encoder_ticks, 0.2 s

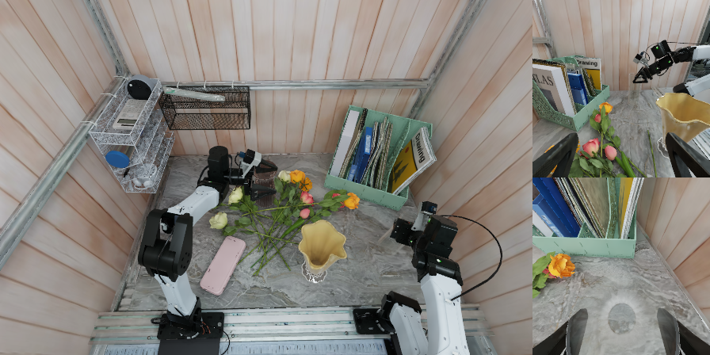R joints -23 39 31 -27 -4 0, 246 -400 172, 77 -26 -58, -34 -94 -4, 76. L joints -15 103 71 24 81 8, 365 41 280, -9 -100 -2, -100 9 1, 92. Camera -130 68 895, 63 -1 -77, -2 -100 -1
1783,2490,2397,1740,2004,2044,76,1883,3223,2851,2317,2969,2142,92

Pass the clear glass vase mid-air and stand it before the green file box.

1788,2490,2387,1741,2044,2046,68,1883,3223,2851,2317,2969,2142,92
